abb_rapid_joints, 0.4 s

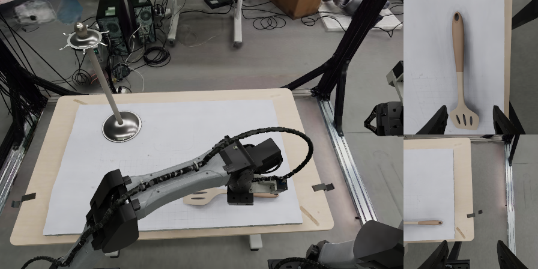R joints -34 83 110 -91 -15 -28, 259 -432 346, 50 -2 -87, -3 -100 0, 59. L joints -66 130 120 -68 -1 30, 204 -141 116, 11 -19 -98, -99 10 -13, 55. Camera -63 -16 810, 56 -3 -83, -5 -100 0
T_ROB_R: MoveAbsJ [-33.7,82.7,109.6,-90.8,-15.0,-28.5], vmax, fine, tool0;
T_ROB_R: g_MoveTo 59.3;
T_ROB_L: MoveAbsJ [-66.0,130.0,120.3,-67.6,-1.2,30.5], vmax, fine, tool0;
T_ROB_L: g_MoveTo 54.8;

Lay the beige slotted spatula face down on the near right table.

T_ROB_R: g_MoveTo 60.1;
T_ROB_L: MoveAbsJ [-66.0,128.9,120.1,-67.7,-1.1,30.5], vmax, fine, tool0;
T_ROB_L: g_MoveTo 55.1;
